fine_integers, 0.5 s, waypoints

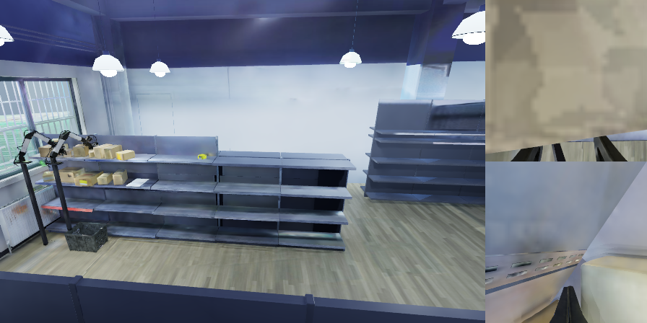R 539 -440 80, 68 -10 -73, -67 -49 -56, 0. L 310 -130 47, 54 -17 -83, 9 -96 25, 49. Camera -2938 -3084 1066, 95 10 -30, 10 -99 0
53937,-44009,7965,-22809,13955,-9789,0,30968,-12987,4670,28004,2239,8078,4930

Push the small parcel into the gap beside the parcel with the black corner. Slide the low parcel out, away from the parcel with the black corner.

53213,-43529,7640,-23121,14575,-8879,0,28908,-8974,13025,28349,3344,8812,5033
